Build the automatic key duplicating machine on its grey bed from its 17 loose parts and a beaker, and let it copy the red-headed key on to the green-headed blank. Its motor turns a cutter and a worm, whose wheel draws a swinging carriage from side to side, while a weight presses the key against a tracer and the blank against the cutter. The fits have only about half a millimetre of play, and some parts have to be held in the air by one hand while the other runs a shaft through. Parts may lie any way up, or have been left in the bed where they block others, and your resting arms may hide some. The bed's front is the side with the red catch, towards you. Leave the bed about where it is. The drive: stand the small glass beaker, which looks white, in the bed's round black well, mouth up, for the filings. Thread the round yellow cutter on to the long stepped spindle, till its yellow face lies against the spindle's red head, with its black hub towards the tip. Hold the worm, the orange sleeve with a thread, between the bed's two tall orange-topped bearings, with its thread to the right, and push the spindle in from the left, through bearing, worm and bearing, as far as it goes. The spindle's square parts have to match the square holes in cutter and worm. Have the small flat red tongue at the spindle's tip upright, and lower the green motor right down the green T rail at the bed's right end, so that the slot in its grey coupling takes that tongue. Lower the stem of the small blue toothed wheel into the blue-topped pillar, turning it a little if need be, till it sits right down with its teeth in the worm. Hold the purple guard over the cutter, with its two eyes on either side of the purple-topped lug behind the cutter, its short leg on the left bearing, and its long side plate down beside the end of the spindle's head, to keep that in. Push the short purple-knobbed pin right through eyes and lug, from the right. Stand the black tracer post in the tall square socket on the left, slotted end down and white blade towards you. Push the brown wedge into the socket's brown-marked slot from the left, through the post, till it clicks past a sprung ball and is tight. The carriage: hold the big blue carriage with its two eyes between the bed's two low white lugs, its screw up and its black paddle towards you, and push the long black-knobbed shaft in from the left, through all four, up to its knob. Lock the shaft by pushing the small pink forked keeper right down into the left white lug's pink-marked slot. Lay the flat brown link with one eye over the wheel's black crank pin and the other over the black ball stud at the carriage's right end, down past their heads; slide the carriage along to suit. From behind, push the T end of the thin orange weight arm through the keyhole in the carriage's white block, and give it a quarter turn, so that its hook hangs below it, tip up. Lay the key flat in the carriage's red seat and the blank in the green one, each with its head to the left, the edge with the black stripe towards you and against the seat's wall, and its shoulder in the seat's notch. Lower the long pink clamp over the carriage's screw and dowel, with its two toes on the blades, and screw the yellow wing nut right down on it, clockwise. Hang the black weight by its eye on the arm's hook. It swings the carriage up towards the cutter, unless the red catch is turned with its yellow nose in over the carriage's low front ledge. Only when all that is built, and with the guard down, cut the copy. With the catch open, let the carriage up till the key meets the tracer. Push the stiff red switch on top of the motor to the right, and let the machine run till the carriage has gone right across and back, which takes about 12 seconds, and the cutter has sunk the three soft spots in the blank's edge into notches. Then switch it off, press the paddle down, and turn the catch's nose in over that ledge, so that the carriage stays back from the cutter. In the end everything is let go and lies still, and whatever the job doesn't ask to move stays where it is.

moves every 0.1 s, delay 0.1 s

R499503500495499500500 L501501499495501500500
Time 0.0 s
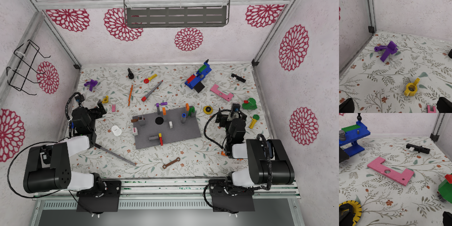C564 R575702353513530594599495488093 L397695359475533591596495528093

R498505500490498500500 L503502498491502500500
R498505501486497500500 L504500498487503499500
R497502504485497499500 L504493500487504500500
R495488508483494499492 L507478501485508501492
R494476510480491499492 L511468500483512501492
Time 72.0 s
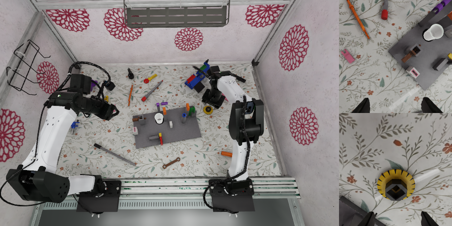C564 R553713363500600500587501450047 L434672336533588533585487450058

R500498501 L473487471490485495500
R500498501 L483493478491489496500
R499498501 L487495481492491496500
R499498501 L489498483492492496500
R499498501 L487497484493491496500
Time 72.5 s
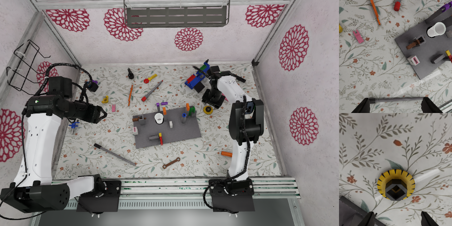C564 R553713363500600500587501450047 L425665329530589535592483464058

R500498501 L489496486495492497500
R500498501 L492497488495493497500
R499498501 L495500492495495497500
R499498501 L495502494496496497500
R499498501 L495502495496496497500
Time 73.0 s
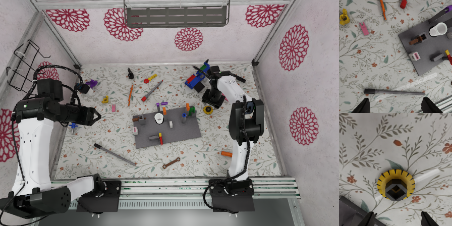C564 R553713363500600500587501450047 L421662325529589536594481472058

R500498501 L494501495497495498500
R500498501 L494500494497495498500
R500498501 L494499495497495498500
L495501496497496498500
L497504498496498498500
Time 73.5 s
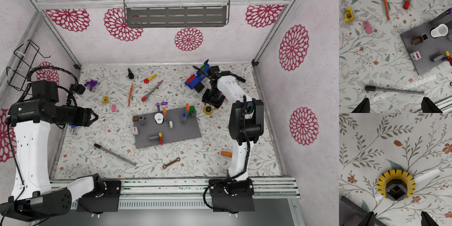C564 R553713363500600501587501450047 L419660323527588538595481476058

L499506499496498498500
L499506499496499498500
L499506500496498498500
L499506500496499498500
L499505500496499498500
L499505501497499498500
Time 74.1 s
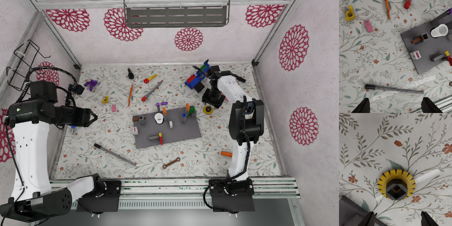C564 R553713363500600501587501450047 L419660322527589537595480477058

L500504501
hold
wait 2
R499509501500503500500
R499517502500505500500
R500518502500505500500
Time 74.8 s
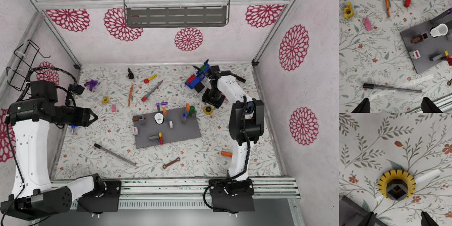C564 R553713364499600502586501450047 L419660323528589536595478478058

R500524499498503499500
R500528495496502499500
R500528493495502499500
R501530492495501499500
R501531491494501499500
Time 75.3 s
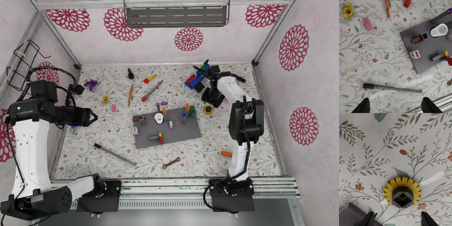C564 R553714366499600506585504447047 L419661323528589536595478478058

R501532490494501499500
R501532490493501499500
R501534489493501499500
R501535488492501499500
R501533487492501499500
